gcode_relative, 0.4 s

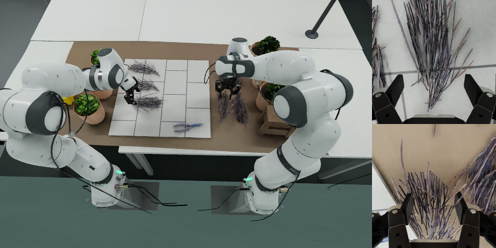R 446 -218 52, -23 5 -97, -17 -98 -1, 57. L 412 286 55, -3 -20 -98, -100 6 2, 87. Camera -239 -29 1036, 45 2 -89, 5 -100 0

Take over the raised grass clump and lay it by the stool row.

T1 G91 G1 X0.2 Y-0.8 Z-13.7 A0.0 B0.0 C0.1 S17.2
T2 G91 G1 X0.4 Y-0.4 Z0.3 A-0.1 B-0.3 C-0.2 S87.3
